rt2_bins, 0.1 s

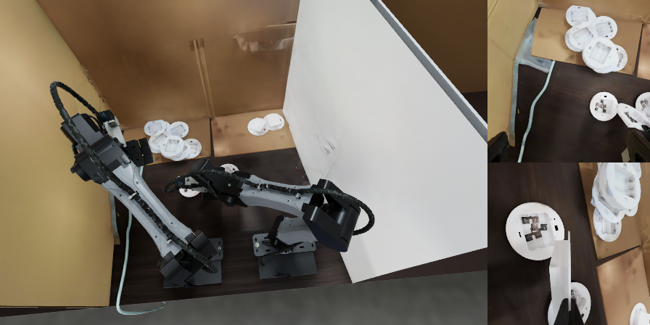R 209 87 121, 56 37 -74, 82 -16 55, 1. L 201 264 313, 55 15 -82, 25 -97 0, 93. Camera -182 -25 923, 48 -2 -88, -9 -100 -3

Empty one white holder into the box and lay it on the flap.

0 126 131 126 131 129 132 255 128 128 128 128 128 128 0
